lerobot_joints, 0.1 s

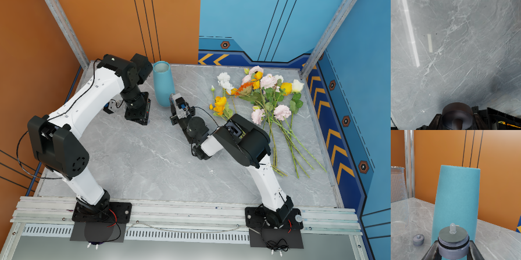R joints 48 130 59 81 18 -9, 412 75 141, 86 49 16, 48 -87 11, 25. L joints -23 98 95 -84 6 -114, 286 167 180, 0 -12 -99, 100 2 0, 29. Camera -139 -12 837, 51 0 -86, 3 -100 2
{"right_j1.pos": 47.8, "right_j2.pos": 130.2, "right_j3.pos": 59.3, "right_j4.pos": 80.6, "right_j5.pos": 18.2, "right_j6.pos": -8.9, "right_grip.pos": 27, "left_j1.pos": -22.7, "left_j2.pos": 98.2, "left_j3.pos": 95.5, "left_j4.pos": -84.4, "left_j5.pos": 6.1, "left_j6.pos": -114.0, "left_grip.pos": 31}

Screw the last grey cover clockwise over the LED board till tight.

{"right_j1.pos": 51.6, "right_j2.pos": 133.2, "right_j3.pos": 61.4, "right_j4.pos": 80.9, "right_j5.pos": 17.8, "right_j6.pos": -8.9, "right_grip.pos": 0, "left_j1.pos": -18.9, "left_j2.pos": 98.4, "left_j3.pos": 99.0, "left_j4.pos": -87.8, "left_j5.pos": 7.7, "left_j6.pos": -112.6, "left_grip.pos": 17}
